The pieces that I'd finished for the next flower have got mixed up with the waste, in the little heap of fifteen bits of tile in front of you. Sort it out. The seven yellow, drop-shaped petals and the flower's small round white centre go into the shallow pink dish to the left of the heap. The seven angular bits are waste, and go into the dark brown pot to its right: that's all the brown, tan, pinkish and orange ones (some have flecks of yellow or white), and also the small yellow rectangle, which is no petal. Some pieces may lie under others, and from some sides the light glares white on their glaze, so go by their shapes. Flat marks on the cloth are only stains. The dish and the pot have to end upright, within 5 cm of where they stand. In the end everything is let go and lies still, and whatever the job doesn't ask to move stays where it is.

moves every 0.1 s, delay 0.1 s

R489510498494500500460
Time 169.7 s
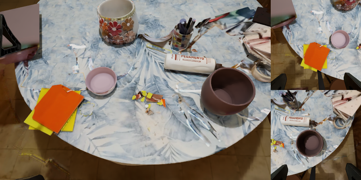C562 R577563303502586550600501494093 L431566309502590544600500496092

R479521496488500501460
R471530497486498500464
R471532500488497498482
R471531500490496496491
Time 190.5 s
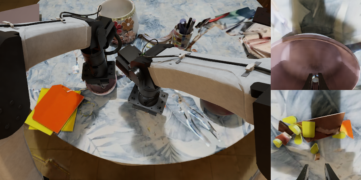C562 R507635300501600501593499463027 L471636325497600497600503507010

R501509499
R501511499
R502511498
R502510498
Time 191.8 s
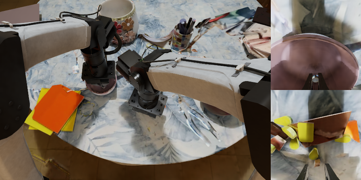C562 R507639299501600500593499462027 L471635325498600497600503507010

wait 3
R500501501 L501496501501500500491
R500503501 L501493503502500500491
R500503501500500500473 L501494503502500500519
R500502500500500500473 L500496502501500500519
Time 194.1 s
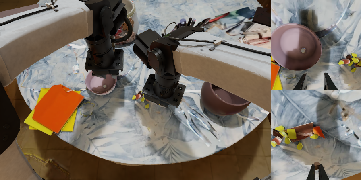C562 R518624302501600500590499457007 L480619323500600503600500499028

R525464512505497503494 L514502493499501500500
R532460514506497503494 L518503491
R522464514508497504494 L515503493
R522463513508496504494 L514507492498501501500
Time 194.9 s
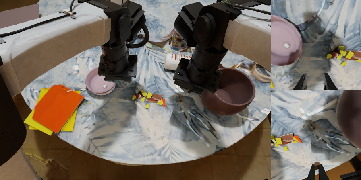C562 R537612305501600499590499457007 L490619318501600503600500493028

R529467511507496502494 L515515492496500502500
R537465512507497501494 L519514489496501502500
R526468511508496501494 L514514492496501503500
R527477511506495501494 L513514492497501503500
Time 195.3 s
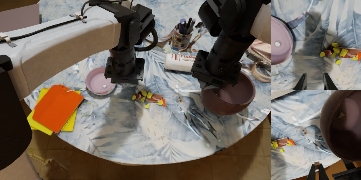C562 R546607307501600499590499456007 L494619316501600503600500490028

R533485511504495501494 L514514491497501502500
R542489512502496500494 L517514489497501502500
R530491510502496500494 L513514491496500503500
R527500509502495500494 L513515492496500503500
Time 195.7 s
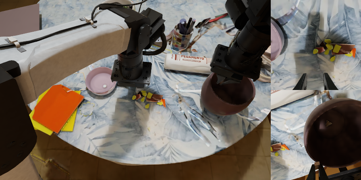C562 R557605309501600499590499456007 L499619313501600503599500487028

R529508507502495500494 L515515492497501503500
R536515506501496500494 L518515489497502503500
R526514501499496500494 L513514491497501503500
R514522499499496500494 L513515493497500503500
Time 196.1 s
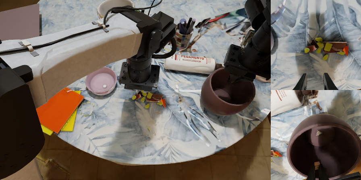C562 R567609311500600500590500457007 L504620311501600503599499485028

R505528500501496500494 L513517494497500502500
R504531498 L515518493497501502500
R504527496 L513518492497501503500
R504520497 L510522492497501503500
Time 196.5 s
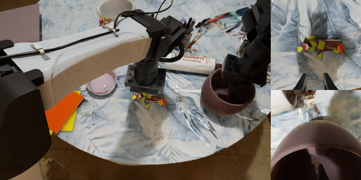C562 R568619312500600500591500459007 L508620309501600502598500482028

R504515498 L506526492497500503500
R504512499 L503529493496500504500
R503510499 L498531490495500505500
R503508499 L496533489494500506500
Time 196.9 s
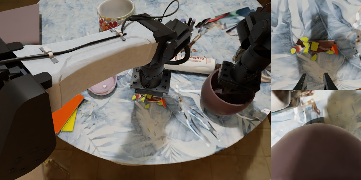C562 R568625311500600500591500460007 L511622309502600504598499481028

R503507499 L496532488494501506500
R501506500 L497530490495500506500
R499505500500498500494 L496529490495500505500
R497504500 L496527492495500505500
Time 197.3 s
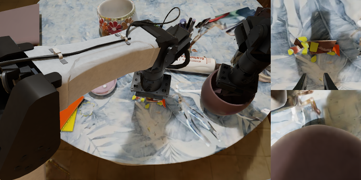C562 R568627311500600499591499460007 L511625308501600502598500480028

R498502500 L495525492495500505500
L495524492496500505500
L495523492496500505500
L495522492495500505500
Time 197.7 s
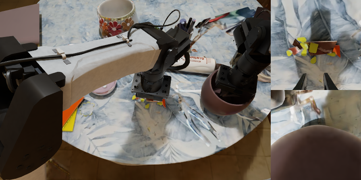C562 R568628311500600499591499460007 L511626308501600502598500480028

L495521492496500505500
L495518493496499504500
L497511496498499502500
L500504500
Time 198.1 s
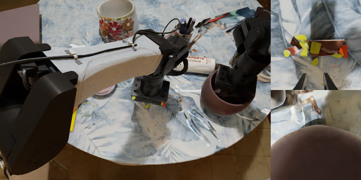C562 R568628311500600499592499460007 L510631306497600498598503480028

hold
hold
hold
hold
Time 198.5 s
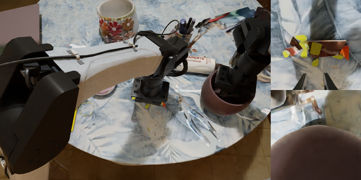C562 R568629311500600499592499461007 L510632306497600498598503480028

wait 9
L499505501
L498510501
L496513500
L494513499
L494511500
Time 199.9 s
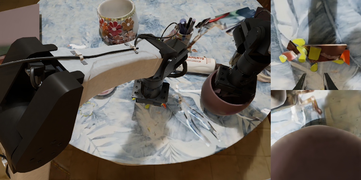C562 R568628311500600499592499461007 L510634306498600499598502480028

L495508500
L497507498
L499508497
L498506497
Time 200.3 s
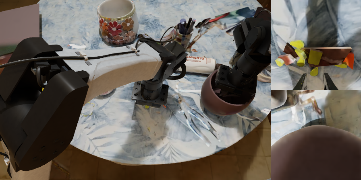C562 R568628311500600499592499461007 L510637306498600499598502480028

L497505498
L497504498
L498504499
L497503498
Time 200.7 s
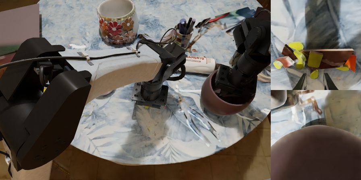C562 R568628311500600499592499461007 L510638306498600499598502480028

L497502498
L498502499
L498502499
L498501499
hold
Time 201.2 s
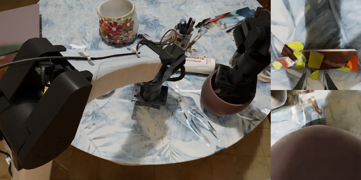C562 R568628311500600499592499461007 L510638306497600499598503480028

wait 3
R500497502501499500494 L500501500
R501494503 L500503500
R501494503502499500531 L500503500500500500473
R501495503502499500531 L500502500500500500472
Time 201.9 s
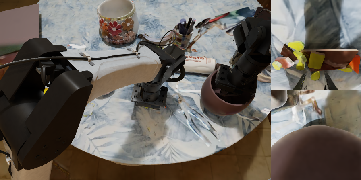C562 R568628311500600500592500461012 L510639305497600499598503480020

R501495503501499500520 L499502500500500501490
R501497502 L499502500500500501489
R501498502 L499502500500500501489
R500498502
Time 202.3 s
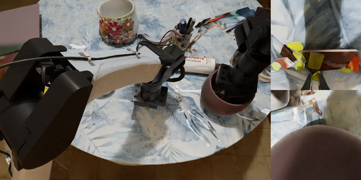C562 R568627311500600501592500461036 L510639305497600499598502480012

R501483505503500500500 L502494503501500499490
R501468508505500499500 L505486505503500497490
R501461509506494499500 L506477506504500497490
R501462510507489499500 L506468507504500496490
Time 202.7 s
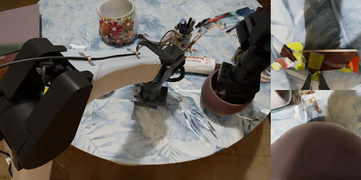C562 R568623311500600501592500462036 L510639305497600499598502480012

R501468506504484499500 L503461512505495495490
R500472504502482499500 L500455517506489494490
R500472504502481499500 L496454519506486494490
R500471504503481499500 L492455522507484494490
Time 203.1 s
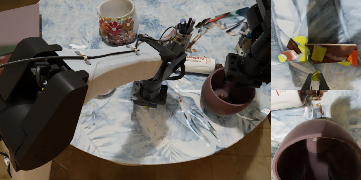C562 R568613311500600503597500475036 L509635305496600497599504484012

R498470504503480499500 L488460523507484494490
R495471505503480499500 L487464522506484494490
R486477506502480499500 L484467521506484495490
R478483506501480499500 L483469521505484495490
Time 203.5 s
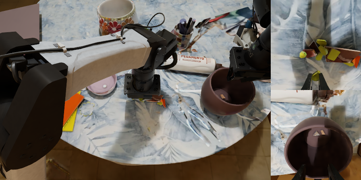C562 R567605311500600504600500494036 L503630310496600497600504499012

R471493506499480499500 L484469521506484495490
R469502506498481499500 L484468521506484495490
R468506506497482499500 L484468521506484495490
R469507505497482499500 L484467521507484495490
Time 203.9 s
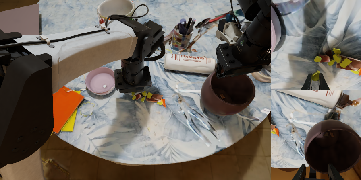C562 R558602312500600504599500516036 L497628314496600497599504514012

R469505507498483499500 L484468522507484495490
R468505507499483499500 L483468521507484495490
R468508508500483499500 L482469522507484496490
R468511508500482499500 L482470522507484496490
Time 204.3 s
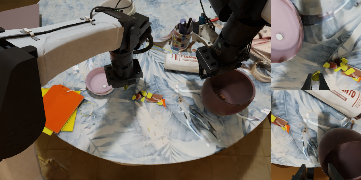C562 R547603312499600503594500535036 L490626319497600497595504529012

R470516506499482499500 L482473522506485496490
R471521505498483499500 L481477521505485497490
R473525503497483498500 L480483520504485498490
R474529500496482498500 L481489519503484499490
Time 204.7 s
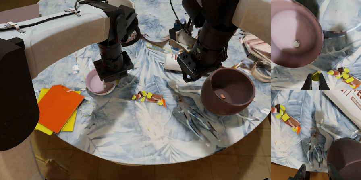C562 R536606313499600503585499553036 L483625323498600497590504543012

R474529500496482498500 L480490519503484499490
R474530499496482498500 L480490520503484499490
R473527502497482498500 L479490520503484499490
R471523506499482498500 L479490520503484499490
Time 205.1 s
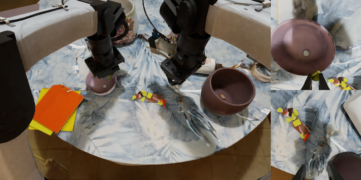C562 R527611314498600504573499568036 L476625328498600497582503557012

R471523506499482498500 L480495518503484499490
R470522507500482499500 L480500518503485499490
R471523507501482499500 L483508513501485499490
R474524507500482499500 L486513509501485500490
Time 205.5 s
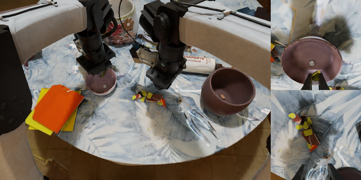C562 R518618314498600502559499581036 L470627331498600496573504568012

R482519506500487499500 L491510504500488500490
R490520504499489498500 L494508500499490500490
R495520502499491498500 L496506502500491500490
R497523500498492497500 L496506502501492500490
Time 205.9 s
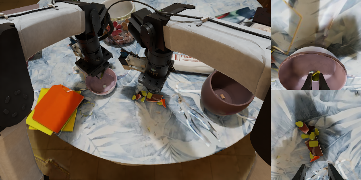C562 R513622315497600503547499588036 L468631333498600496566504575012

R499525497497493497500 L496506501501492500490
R501526494496494496500 L496504501501493500490
R502526492495494496500 L496502502501494500490
R502523493495496496500 L496500502501495500490
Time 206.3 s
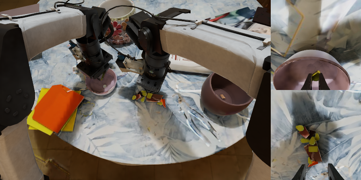C562 R511625316497600504541498591036 L468634332498600496562504579012

R503521494496497496500 L499501501500497500490
R503520495496499496500 L501501501
R503521496496499497500 L503502500501500500490
R503520496496499497500 L503500501
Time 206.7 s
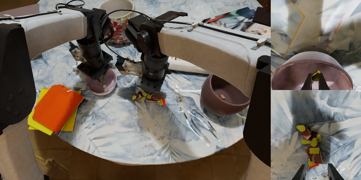C562 R511627315497600503539498592036 L468635332498600495560505580012

R503518495496499497500 L502498501
R504517495496500497500 L501496501
R504517495497500497500 L501496501
R504517495497500497500 L501496501
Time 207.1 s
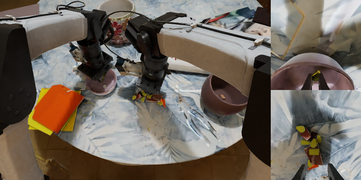C562 R511627315498600503538498592036 L467636332498600495560505580012

R504516495496500497500 L501496502
R503512497497500497500 L501496502
R502508498 L501496502
R501503499 L501496502
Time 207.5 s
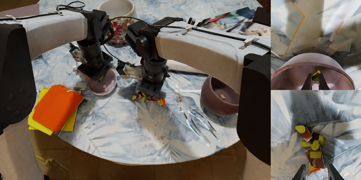C562 R512631314499600500538500592036 L467636332498600495560505580012

L501496502
L501496502
L501496502
L501497502
L501497502
L501497502
L500497502
L500497501
L500497502
L500497501
L500497501
L500497501
L500497501
hold
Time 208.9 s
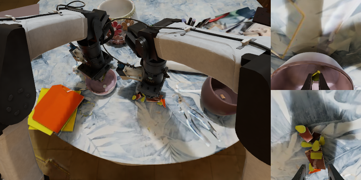C562 R512632314500600499538501592036 L468635332498600496560504580012

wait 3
R499504500500503500500
R499507500500505500500
R499509500500506500500
R500510499500507500500
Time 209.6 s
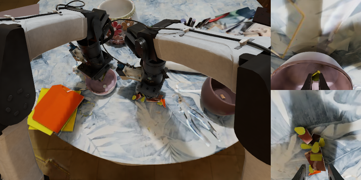C562 R511633314500600500540500592036 L468635332498600496560504580012

R500510499500505500500
R500509499500504500500
R500507499
R500505499
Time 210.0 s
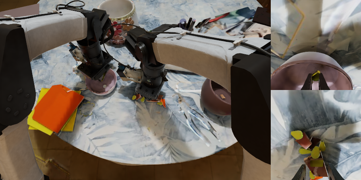C562 R511635314500600500543500590036 L468635332498600496560504580012

R500503499
R500502500
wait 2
R500502500 L500498501
R500503500 L501495502501500499490
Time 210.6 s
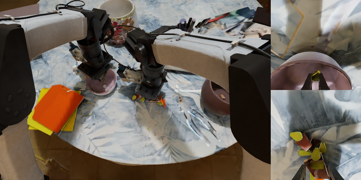C562 R511636314500600500544500590036 L468635333498600497560504580012

R500503500 L501494503
R500502500500500500464 L501496501501500499518
R500501500500500500464 L501498500500500500518
R501500500500500500482 L500500499500500500514
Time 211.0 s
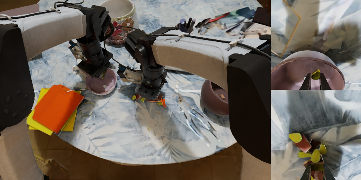C562 R511637314500600500544500590019 L468633334499600499560501580022

R501500500500500500482
R501500500500500500482 L500502499
L499502498
L499502498
L500502498
L500502498
L499502498
L500502498
L500502498
L499502498
L500502498
L499502498
L499502498
L500502498
L500501498
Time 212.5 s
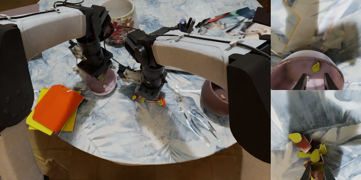C562 R511637314500600500544500590020 L468633334499600499560501580029

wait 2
R498492502502500501490 L500491503501499499500
R496484505503500502490 L499481506503499499500
R495475507504500503490 L500476508504506499500
R495466508505500504490 L502473511506512498500
R500457511506501504490 L502475511506518498500
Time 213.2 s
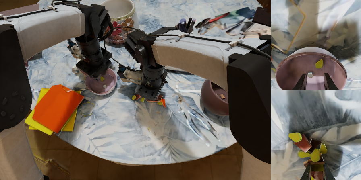C562 R512637313500600499544501590020 L468631333499600498561502579029

R503450516508502505490 L502478509504522499500
R507449517508502505490 L504481508503524500500
R512452515507501505490 L506481508504525499500
R517462508505500503490 L507483506504525499500
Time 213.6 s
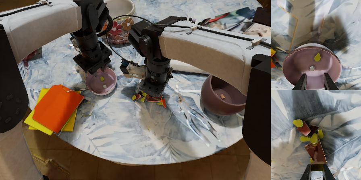C562 R515629313500600499546501589020 L468626333499600499575501566029

R520468503504499502490 L508483504504525499500
R522470502504499502490 L510481504504525499500
R524471500503498502490 L513480502504525499500
R525472499503498501490 L515483501503525499500
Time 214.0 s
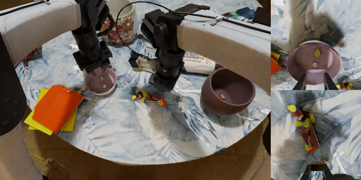C562 R522622314500600500548500588020 L469624332499600499588501548029

R524472499503498501490 L516485499503525499500
R524473499503498501490 L516491496502525499500
R524473500503498501490 L515495493501525500500
R524471502504498502490 L515496492501525500500
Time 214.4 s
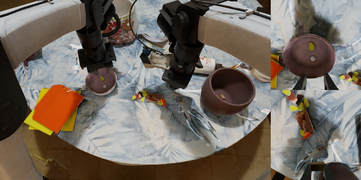C562 R530617313500600500548500588020 L473621330499600500597501526029

R523468504505498502490 L514498492501525500500
R523466505506498502490 L514499492501525500500
R522464506507497502490 L514498493501524500500
R522464507507497502490 L515498494501524500500
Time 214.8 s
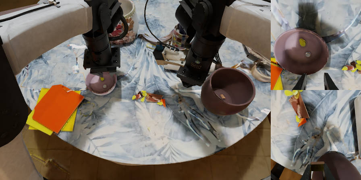C562 R538612312500600499548501588020 L477621326498600500600502503029

R522464507508497502490 L515498494501524500500
R524467507508497502490 L515499493501525500500
R525469506507497501490 L514499493501525500500
R527476502505497501490 L514499493501525500500
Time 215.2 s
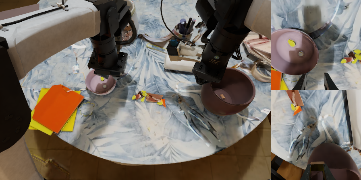C562 R547607311500600500548500588020 L481621323498600500598502480029

R528482499503497500490 L514498494502524499500
R528485499504497500490 L515498494502524499500
R528487498503497500490 L515498494502524499500
R529489498504497500490 L516499494502525499500
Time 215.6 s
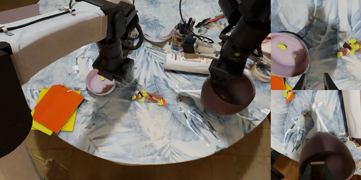C562 R556605311500600500548500588020 L485621321498600500591502459029

R529490499504497500490 L515500494501525499500
R527495499504497500490 L515501494501525500500
R525499500504497500490 L515502494501524500500
R519508501503497500490 L516507493500524500500
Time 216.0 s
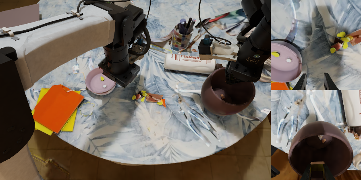C562 R566606310500600500548500588020 L489622318498600501579502439029

R514515501502497500490 L515512493499524501500
R507523501500497500490 L513516492498525501500
R503526500498498500490 L512519492497524502500
R502519500 L509518494496518502500
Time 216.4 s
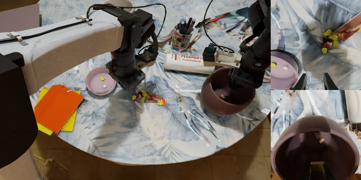C562 R570613310500600501547499588020 L493623315499600502563502423029

R502520500 L509519495497518502500
R502518502 L508520496497518501500
R501515501 L507519496497516501500
R501513501 L505519496497515502500
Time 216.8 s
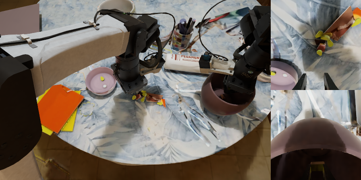C562 R570621310500600499547500588020 L495625314499600502550502413029

R501511502 L504520498497514502500
R501511502 L503519498497513501500
R501510501 L502519498497511501500
R501508502 L502518498497510501500
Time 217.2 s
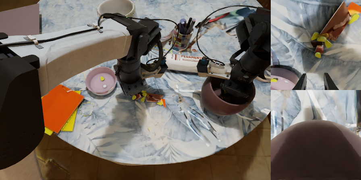C562 R570625310500600499547501588020 L495627314499600502539502408029

R501504502 L502516498497508501500
R499503503500498501490 L502517498497505501500
R497503504 L502518498497504501500
R496504503500497501490 L502518498497503501500
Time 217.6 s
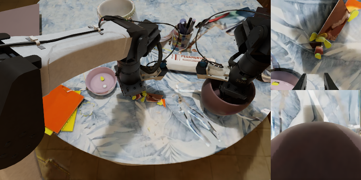C562 R570627310500600499546501589020 L495628314499600502534503406029

R496503503 L502516498497502502500
R497501503 L502514498497502502500
R497499503 L502513498497502501500
R497499503 L503513498497502501500
